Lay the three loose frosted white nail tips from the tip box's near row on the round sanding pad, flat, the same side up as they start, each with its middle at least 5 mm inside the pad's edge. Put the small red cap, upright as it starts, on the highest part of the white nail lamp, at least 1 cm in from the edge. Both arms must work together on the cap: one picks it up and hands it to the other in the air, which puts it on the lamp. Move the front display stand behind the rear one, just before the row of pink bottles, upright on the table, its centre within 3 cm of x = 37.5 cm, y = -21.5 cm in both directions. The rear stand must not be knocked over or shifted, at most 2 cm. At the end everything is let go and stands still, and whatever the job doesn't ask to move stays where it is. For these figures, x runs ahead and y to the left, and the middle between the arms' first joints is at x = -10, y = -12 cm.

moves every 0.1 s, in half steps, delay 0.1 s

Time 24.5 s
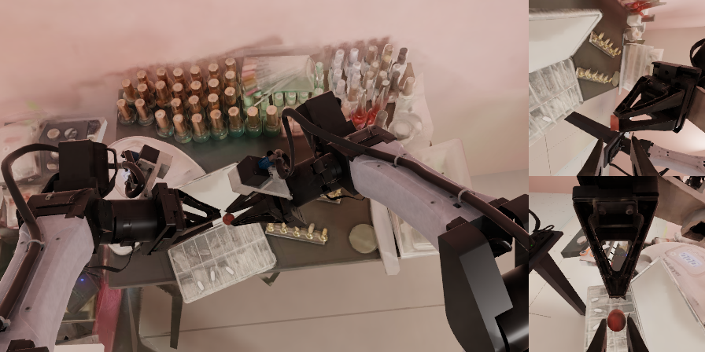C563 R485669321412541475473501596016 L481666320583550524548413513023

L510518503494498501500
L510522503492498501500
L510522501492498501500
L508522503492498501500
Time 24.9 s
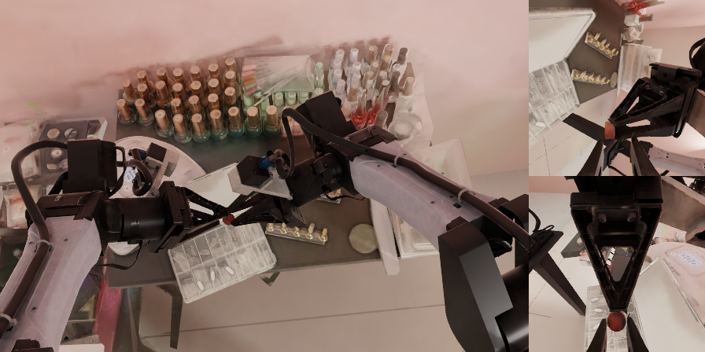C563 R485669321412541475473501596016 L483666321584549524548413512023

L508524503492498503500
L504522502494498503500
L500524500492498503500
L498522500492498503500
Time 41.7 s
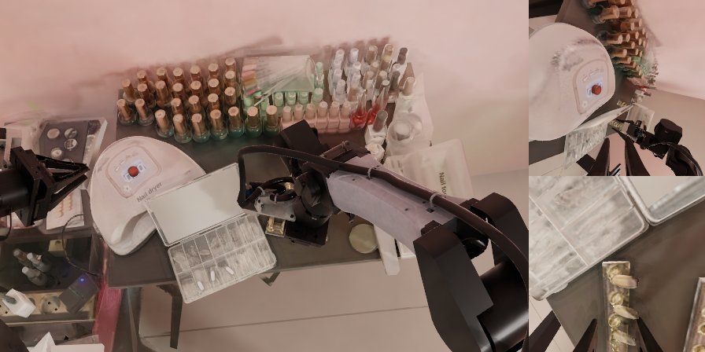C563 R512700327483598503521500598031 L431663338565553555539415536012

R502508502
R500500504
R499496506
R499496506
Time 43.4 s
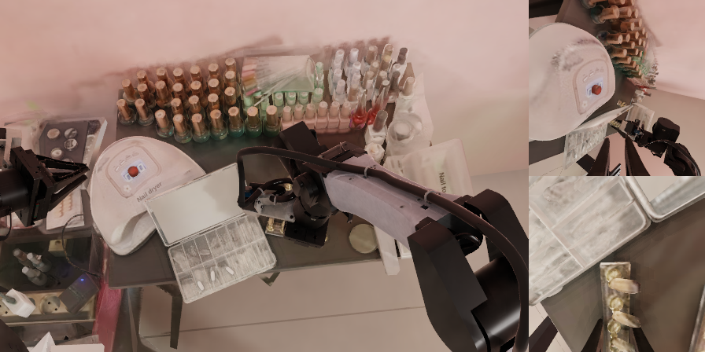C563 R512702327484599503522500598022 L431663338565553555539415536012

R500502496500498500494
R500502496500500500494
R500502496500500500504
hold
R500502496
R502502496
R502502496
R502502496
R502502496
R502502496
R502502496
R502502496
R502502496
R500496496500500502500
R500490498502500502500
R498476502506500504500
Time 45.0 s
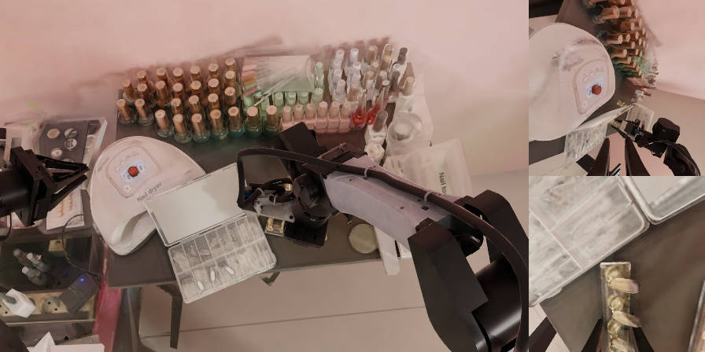C563 R512702327484599504522500598022 L431663338565553555539415536012

R495462508507500507500
R500432522513500509500
R505402539519500514500
R513400561519500512500
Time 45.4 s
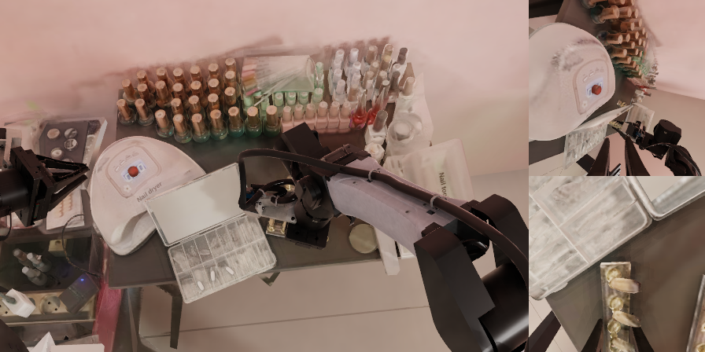C563 R512699326484599505522499598022 L431663338565553555539415536012

R521408588517502512500
R520424592513500509500
R514452594509498507500
R506480597506496504500
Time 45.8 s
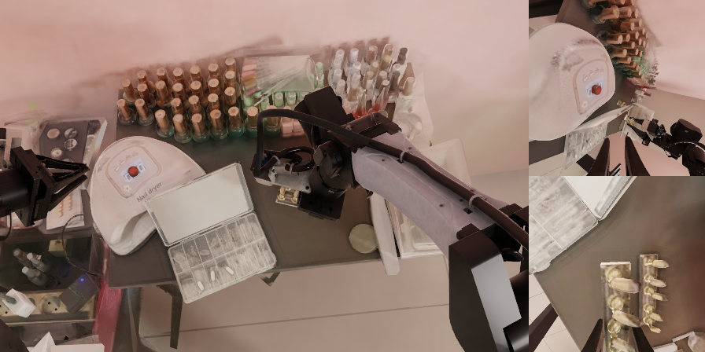C563 R517687337481597512525493597022 L431663338565553555539415536012

R504496593
R504498595502498502500
R504494599
R504494599506500504500
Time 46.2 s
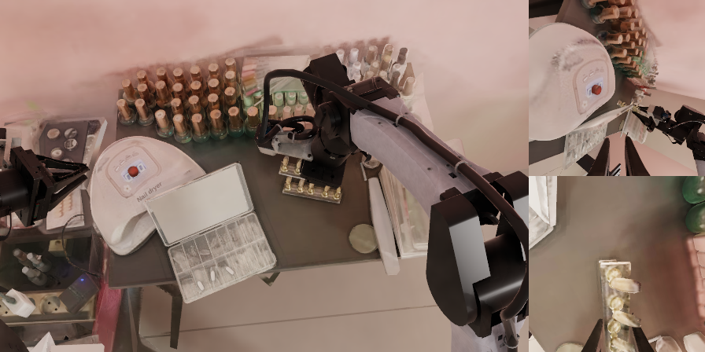C563 R518688351482598511524493597022 L431663338565553555539415536012

R506518573500500502500
R504534549494498501500
R503542532492498499500
R502534528494498501500
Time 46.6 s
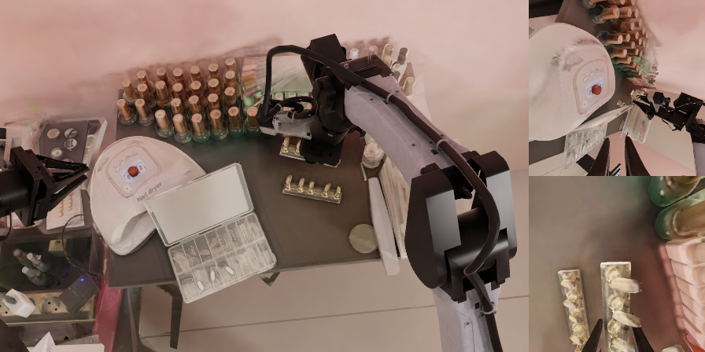C563 R518693360483598510525495597022 L431663338565553555539415536012

R502516524
R502508522498500502500
R502508518
R503512516498500502500
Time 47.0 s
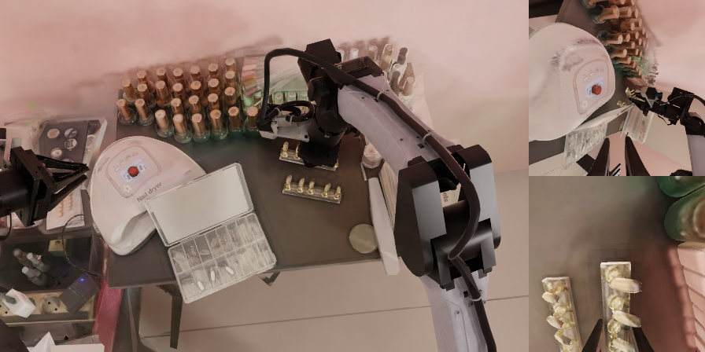C563 R519698361484599506525498597022 L431663338565553555539415536012

R505512514
R503512516498500502500
R503510516
R503506516498500502500
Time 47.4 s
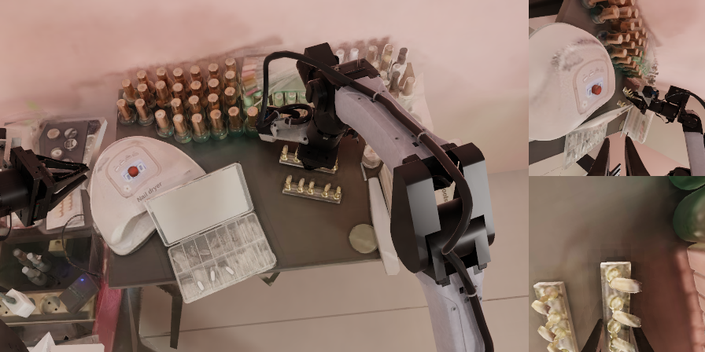C563 R519701361485599504525500597022 L431663338565553555539415536012

R503504514
R503504516
R503502516
R503500514
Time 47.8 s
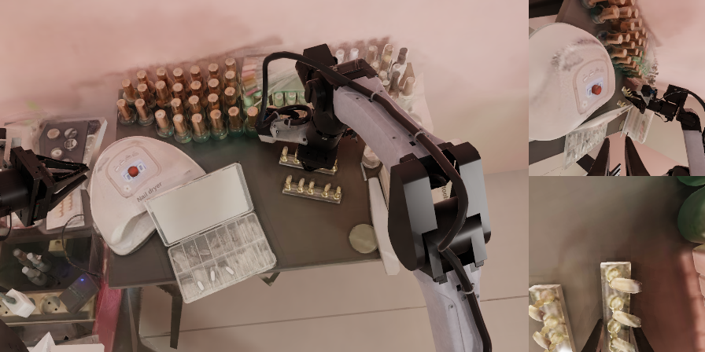C563 R519702361486599502525501597022 L431663338565553555539415536012

R503502514
R505502514
R505502514
R503500510
R503500506
hold
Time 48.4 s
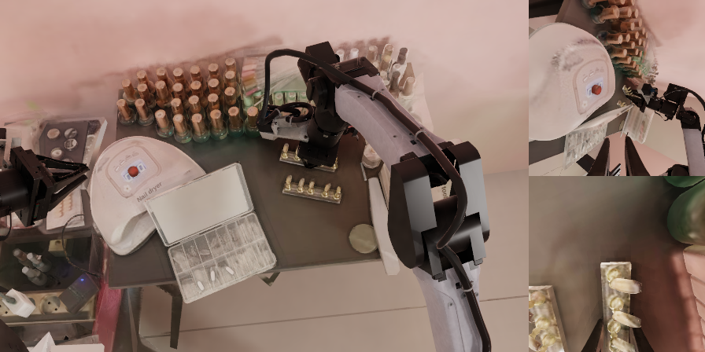C563 R519702363485599503525501597022 L431663338565553555539415536012

hold
hold
hold
R498500500500500502514
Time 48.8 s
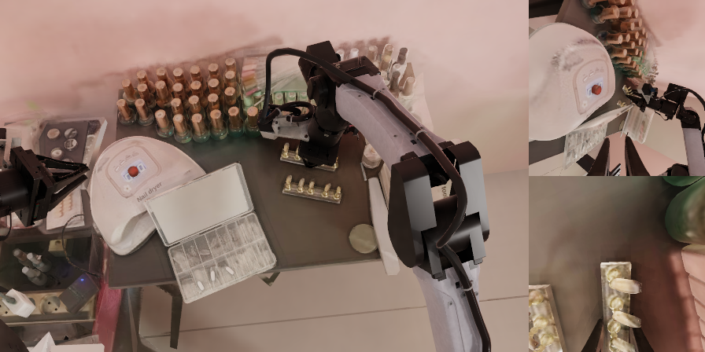C563 R519702363485599503525501597022 L431663338565553555539415536012

R500500500500500502513
R500500500500500500507
hold
hold
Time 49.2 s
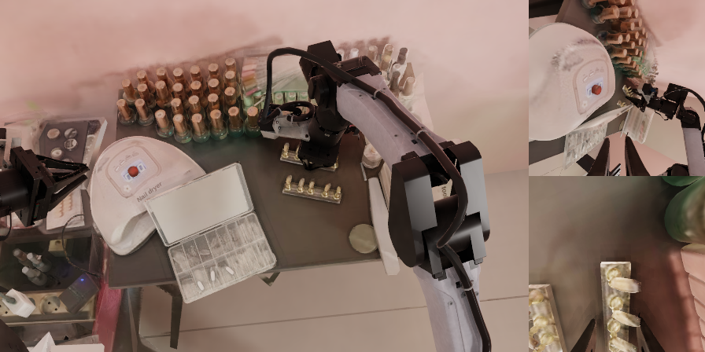C563 R519702363484599503525501597034 L431663338565553555539415536012

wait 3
R498496500502500500500
R498490502
R495454508510500503500
R493420513519500508500
R487382507527502510500
R484346501535504513500
R475366470527510510500
R467408441513516507500
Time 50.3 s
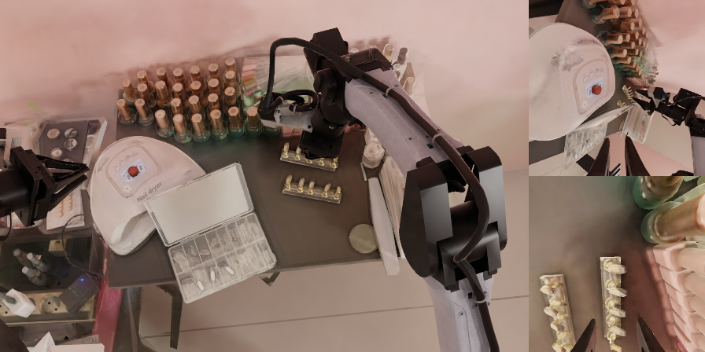C563 R519690364480597513526492596034 L431663338565553555539415536012

R461454418500518502500
R461480412494522499500
R467480415498524500500
R471470421500526500500
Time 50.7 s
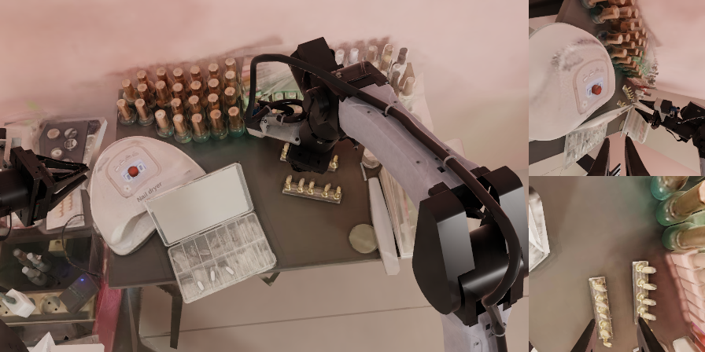C563 R512685352480597513531493595034 L431663338565553555539415536012

R469466421502526500500
R466468423502526500500
R469474421502526500500
R466480423502528500500
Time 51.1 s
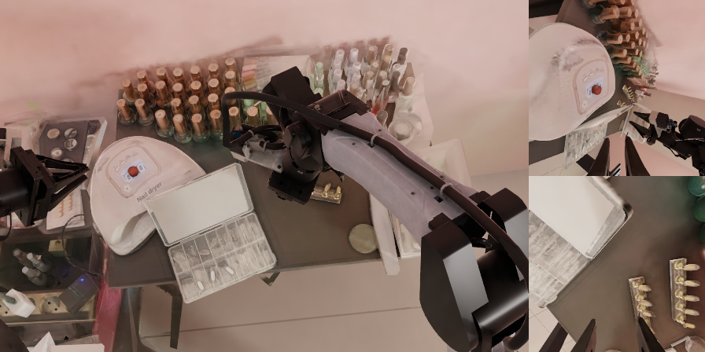C563 R505684339482598512539496592034 L431663338565553555539415536012

R464484427502528500500
R462486428502528500500
R455492434500530500500
R451496440500532500500
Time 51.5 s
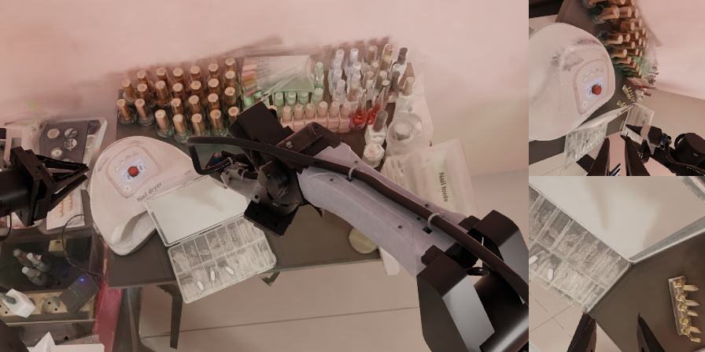C563 R498685326484598510547499588034 L431663338565553555539415536012

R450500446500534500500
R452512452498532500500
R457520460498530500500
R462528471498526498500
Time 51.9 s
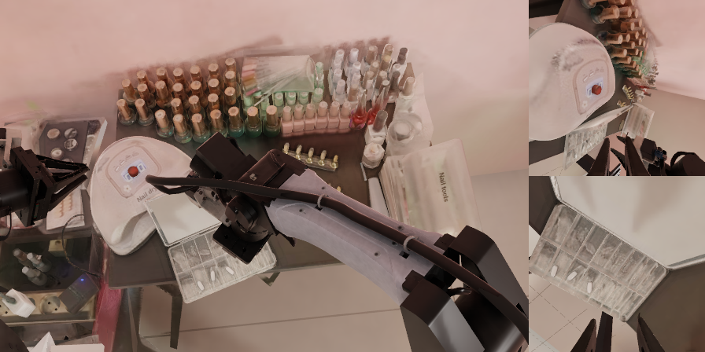C563 R488685317484598510557501582034 L431663338565553555539415536012

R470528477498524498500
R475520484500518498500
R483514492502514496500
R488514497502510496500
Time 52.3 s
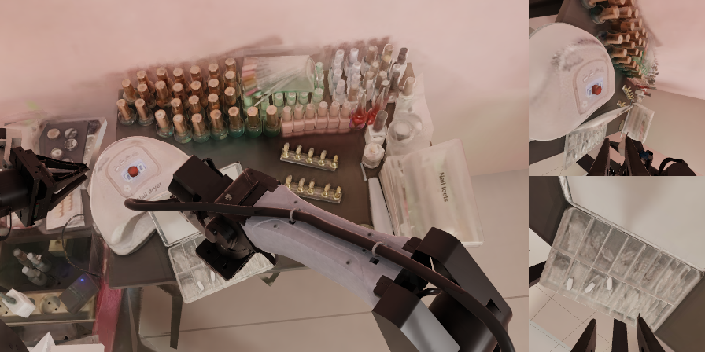C563 R483690312487599507564503577034 L431663338565553555539415536012

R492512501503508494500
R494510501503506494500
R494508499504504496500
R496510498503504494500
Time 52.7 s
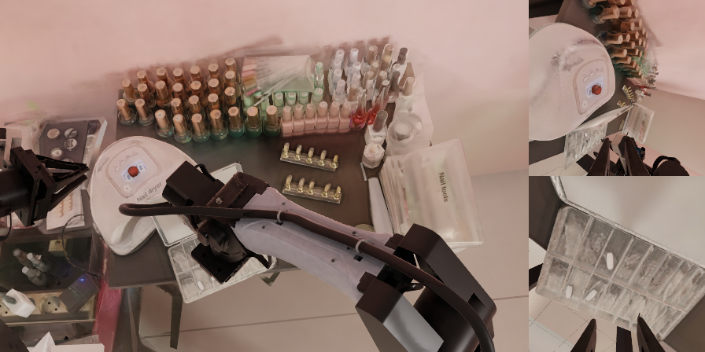C563 R482693312489599506566503575034 L431663338565553555539415536012

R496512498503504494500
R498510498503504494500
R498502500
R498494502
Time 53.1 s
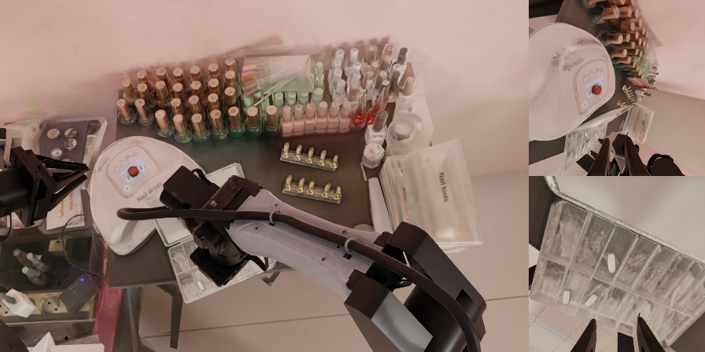C563 R482696311491599504567503575034 L431663338565553555539415536012

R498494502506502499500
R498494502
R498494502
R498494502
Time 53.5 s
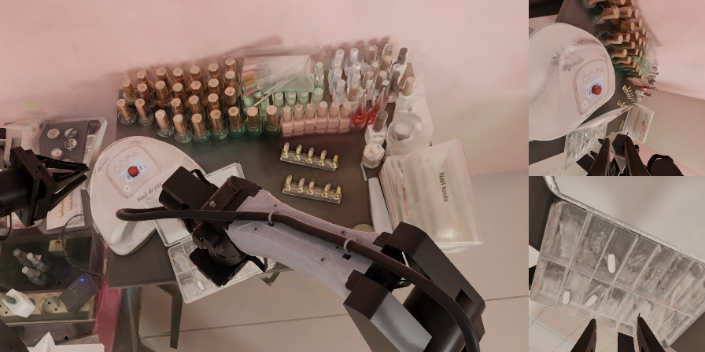C563 R482696311492600505567502574034 L431663338565553555539415536012

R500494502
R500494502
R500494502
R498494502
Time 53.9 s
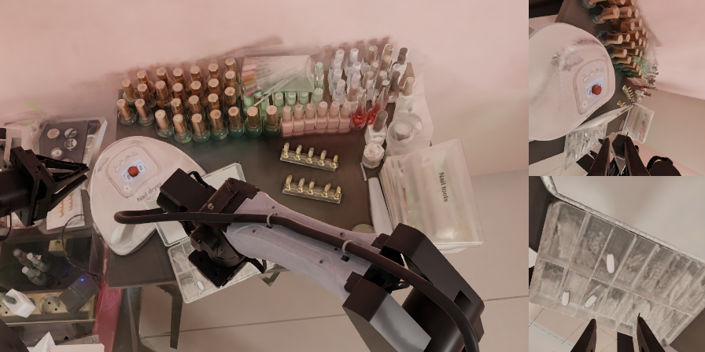C563 R482696311493600507567500574034 L431663338565553555539415536012

R498494500
R498496500
R498496500
R483496513509498511486
R468498523516498519486
R481500514513498515493
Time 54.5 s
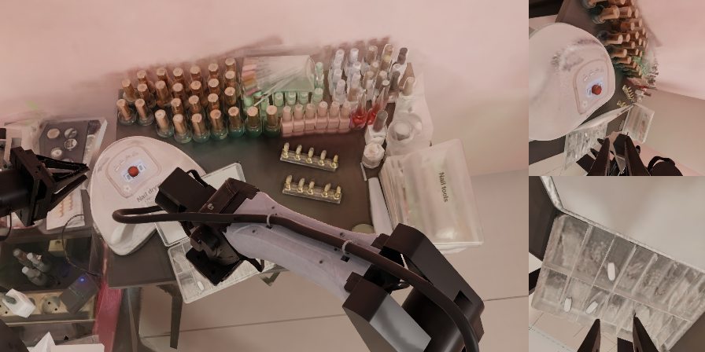C563 R479695314488599511567500574023 L431663338565553555539415536012

R494504505509498509500
R489502507511498511500
R487498511513496513500
R496498504509496509500
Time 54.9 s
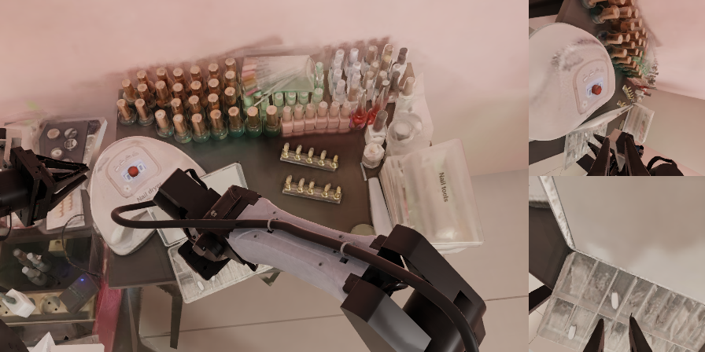C563 R474696317479596518567501574020 L431663338565553555539415536012

R500498502507496507500
R498498502507496507500
R496500504507496507500
R498500504507496507500
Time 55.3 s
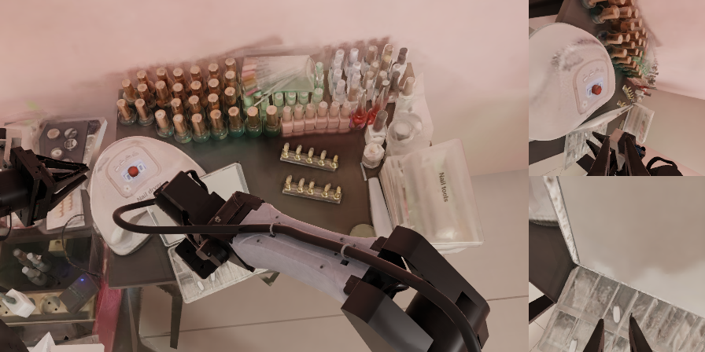C563 R472697319473594523567501574020 L431663338565553555539415536012

R498500502510496505500
R502500498506496503500
R506498497
R508496497
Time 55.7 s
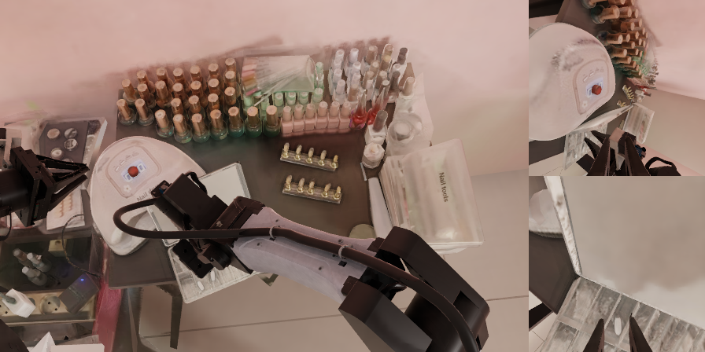C563 R470697320470592526567501575020 L431663338565553555539415536012

R508496497
R508496497
R508496497
R506496497
R504498498
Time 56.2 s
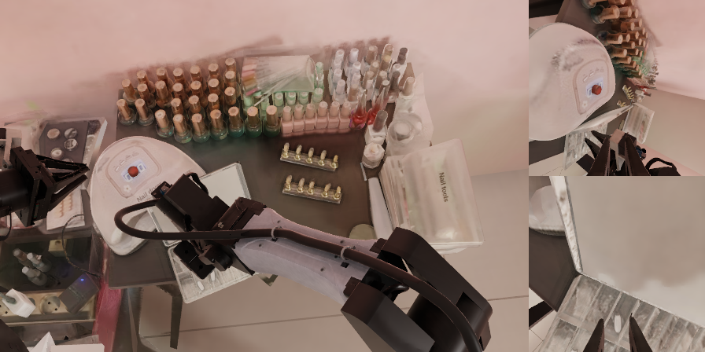C563 R470697320470592526566501575020 L431663338565553555539415536012

hold
hold
hold
hold
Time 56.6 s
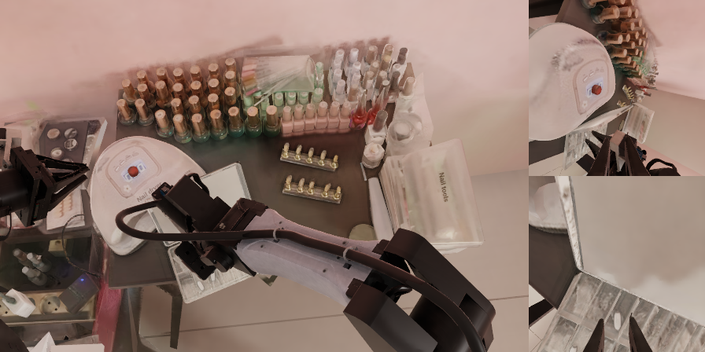C563 R471697320470592526565500576020 L431663338565553555539415536012

hold
R502506500
R502512498498502498500
R502516496
R504518496
R504522496496500496500
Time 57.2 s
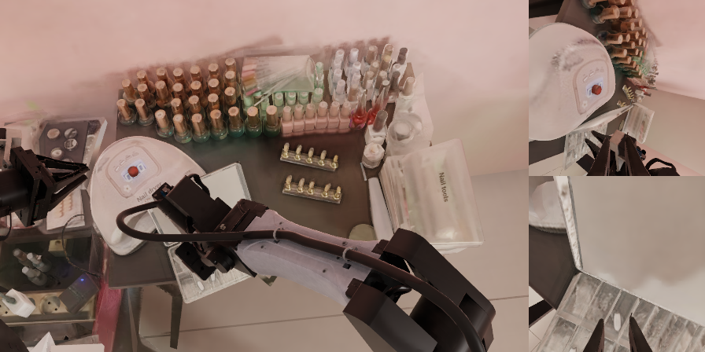C563 R471697320469591526565500576020 L431663338565553555539415536012

R506524495495500494500
R504522496497500494500
R504522496496500496500
R504522496496502496500
R504522496497500494500
R504522496496500496500
R504522496496500496500
R502522496496500496500
R502522496496500496500
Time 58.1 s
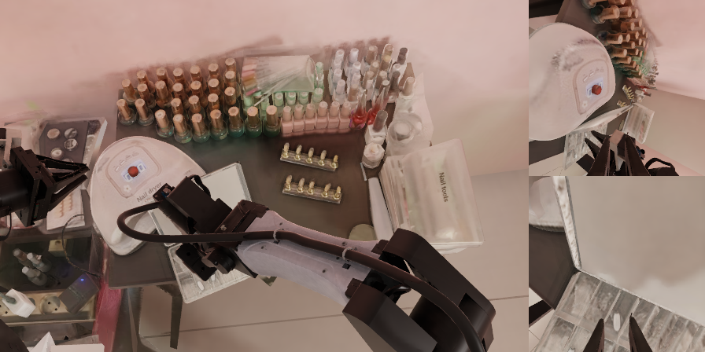C563 R471698319470592526565500576020 L431663338565553555539415536012

R502518496
R500510498
hold
hold
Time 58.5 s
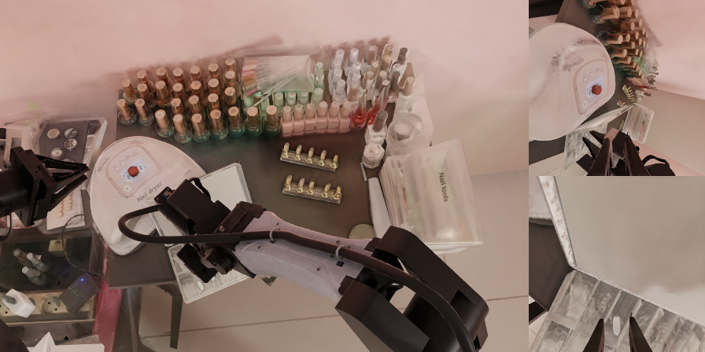C563 R471700319471592525565500576020 L431663338565553555539415536012

hold
R498500500498500500486
R498500500498500500486
hold
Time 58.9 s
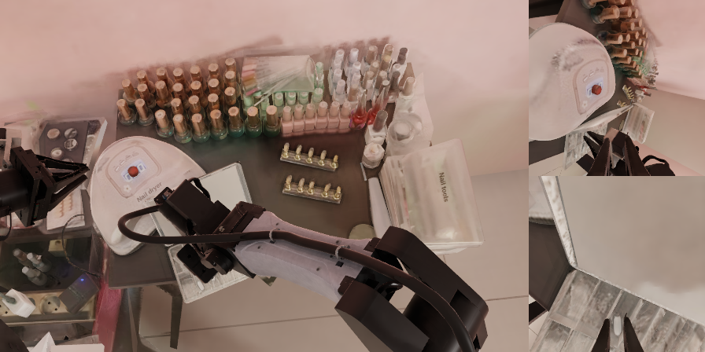C563 R471700319471592525565500576009 L431663338565553555539415536012

hold
hold
hold
hold
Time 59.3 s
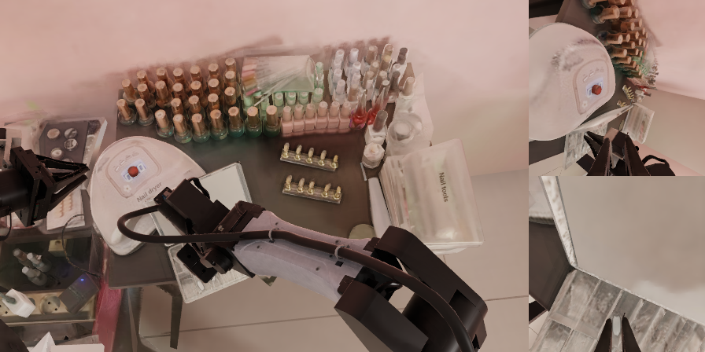C563 R471700319472593524565500576007 L431663338565553555539415536012

hold
R498494502502502502500
R498490502
R496478504504500504500
R494468505505500506500
R491452507507500509500
R489438509509500513500
R509422515515510515500
R531406519519518516500
R558416521519528512500
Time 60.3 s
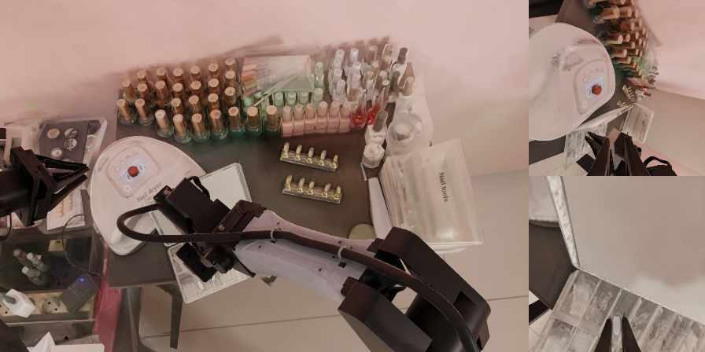C563 R472697319470592526566500575007 L431663338565553555539415536012

R580440525515534507500
R586466527512534501500
R592474524510536499500
R592472524512538499500
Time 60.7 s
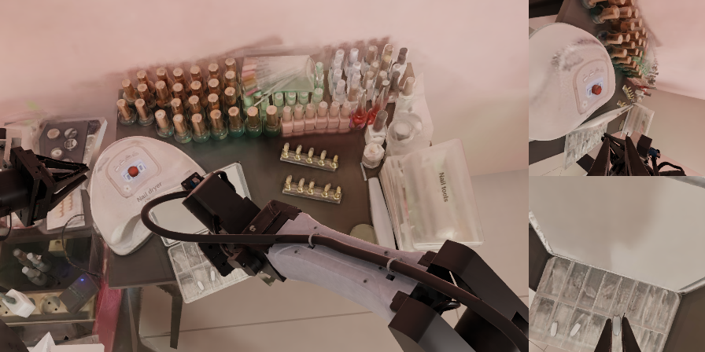C563 R482692321474590534576497565007 L431663338565553555539415536012

R584468523514536501500
R586466523516536501500
R590468524514538501500
R586470521514536501500
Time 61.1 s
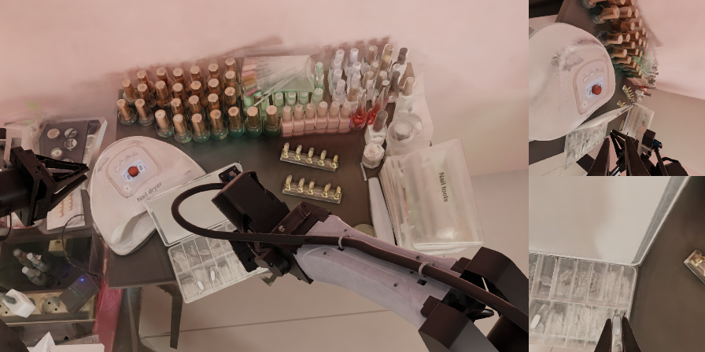C563 R495692323483590540585493552007 L431663338565553555539415536012

R588472522514536499500
R593474520514536499500
R587474519514534499500
R589474520514536499500
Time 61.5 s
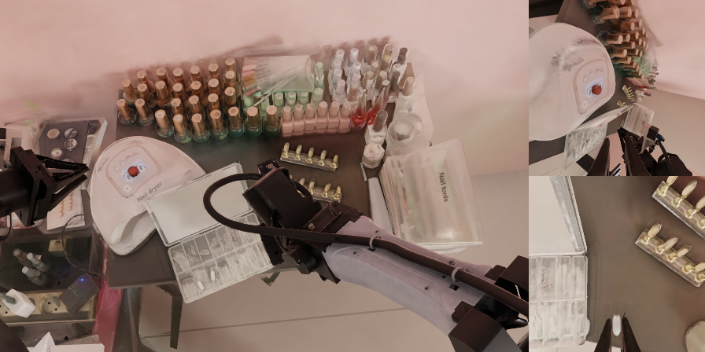C563 R509691326492589544593490536007 L431663338565553555539415536012

R593474518514536497500
R589476516514534497500
R591478516514536497500
R595478514512536497500
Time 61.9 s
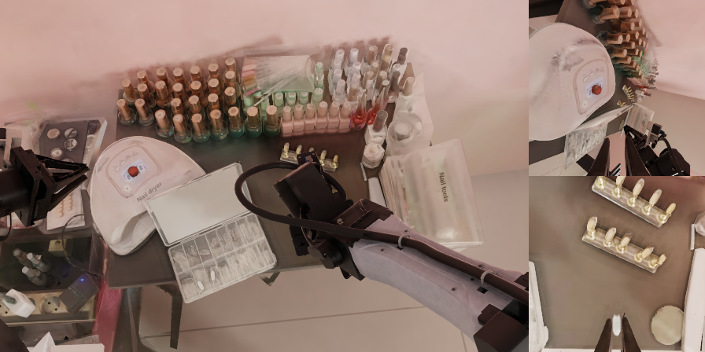C563 R521691328502588547597487520007 L431663338565553555539415536012

R589478514512534497500
R580492509508530495500
R568504500504526494500
R563512495501522494500
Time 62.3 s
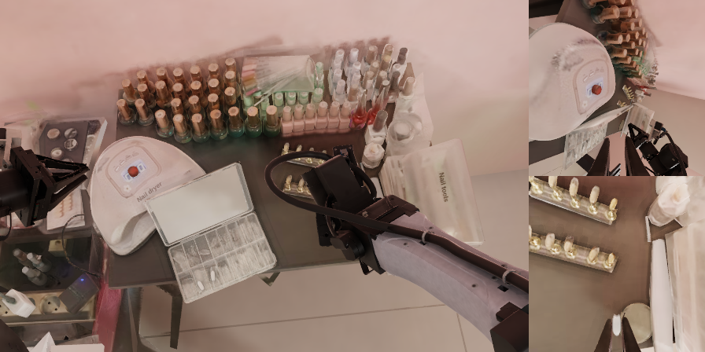C563 R533691331512587547599485504007 L431663338565553555539415536012

R547510496503516494500
R535516493499510494500
R525522490497508494500
R523524490495506494500
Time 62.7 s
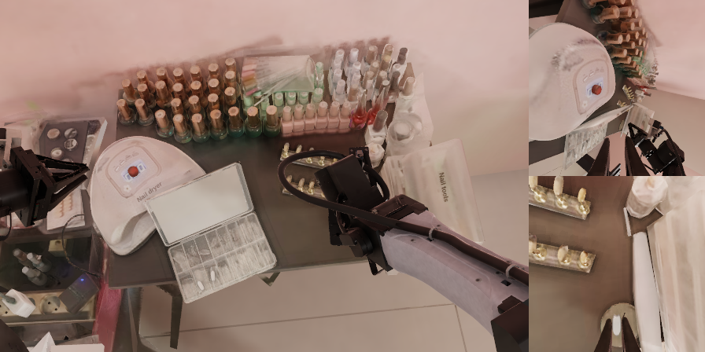C563 R538693330516588545598483498007 L431663338565553555539415536012

R521522490494506496500
R521516490496504496500
R519516490496504496500
R517516489496504496500
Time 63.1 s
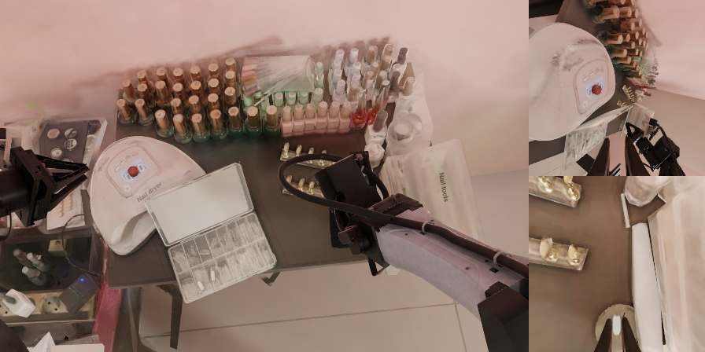C563 R540696330518589541598481498007 L431663338565553555539415536012

R515520489494502496500
R515514491
R513506493
R512500495
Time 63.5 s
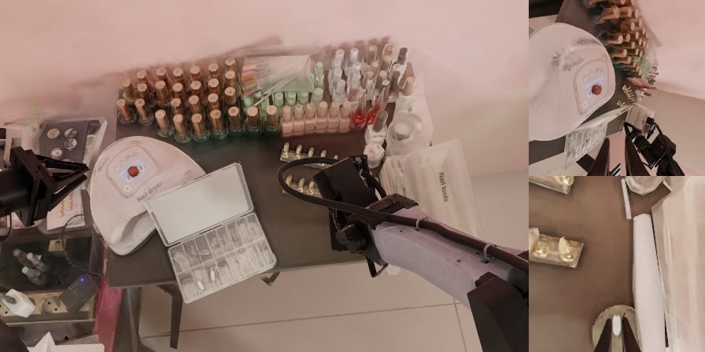C563 R540699329520590539598479498007 L431663338565553555539415536012

R510500495
R510500495
R510500495
R510498495
R506496499
R502492502
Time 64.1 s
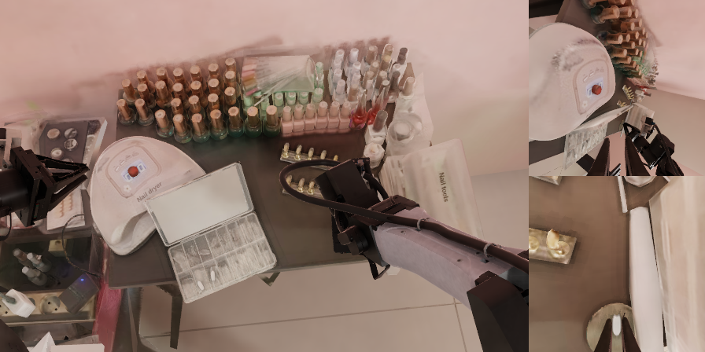C563 R541700328521590537598479498007 L431663338565553555539415536012

R500490502
R500490504
R500492504
R500494504
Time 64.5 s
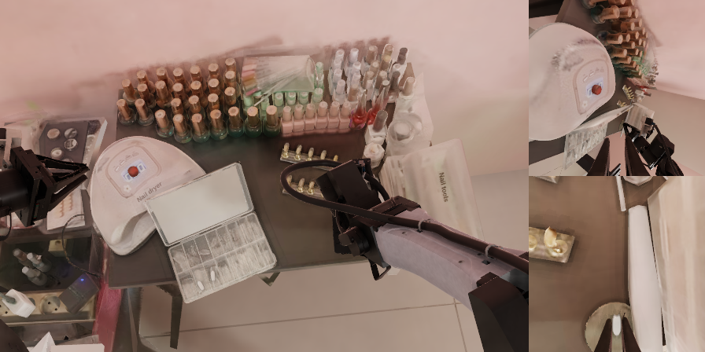C563 R542700328521590538598479497007 L431663338565553555539415536012

R502496502
hold
hold
hold
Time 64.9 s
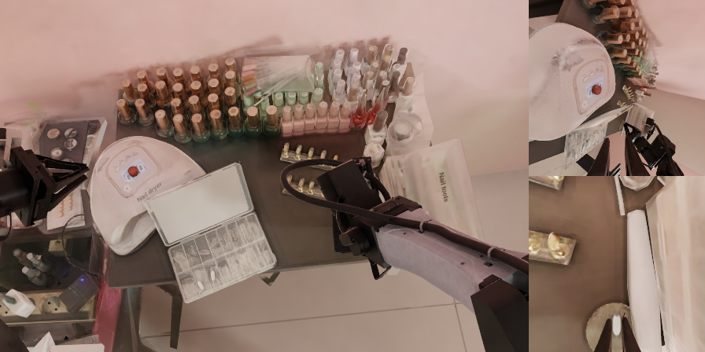C563 R542699328520590539598479497007 L431663338565553555539415536012

hold
R500500500500500500510
R500500500500500500510
R500500498500500500506
hold
